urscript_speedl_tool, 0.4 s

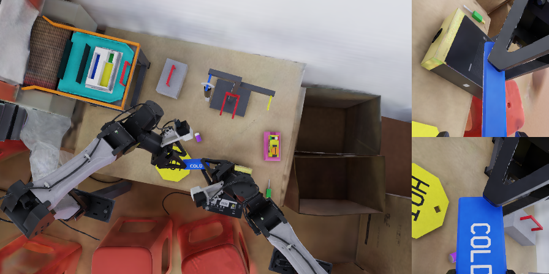R -6 843 -36, -73 49 48, -2 -71 70, 33. L -74 843 -16, 74 50 -45, 5 -71 -71, 48. Camera 1010, 0 100 6, 100 0 0

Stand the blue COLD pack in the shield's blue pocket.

speedl(in_tool([0.000, 0.000, 0.000, 0.00, 0.00, 0.00]), a=5) # right
rq_move(255) # right
speedl(in_tool([0.001, 0.002, 0.015, -0.01, -0.04, 0.01]), a=5) # left
rq_move(127) # left
